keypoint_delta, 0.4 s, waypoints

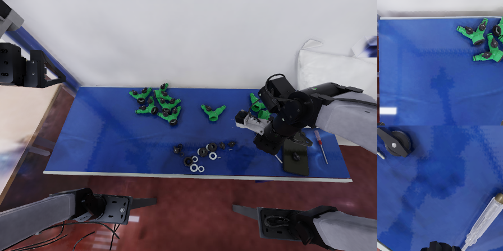R 224 487 156, 0 100 -1, 63 1 78, 20. L -344 245 243, 2 88 48, 100 1 -6, 92. Camera 548, -3 90 43, 100 4 0

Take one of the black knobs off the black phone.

R482523491500499505498499495 L500500500
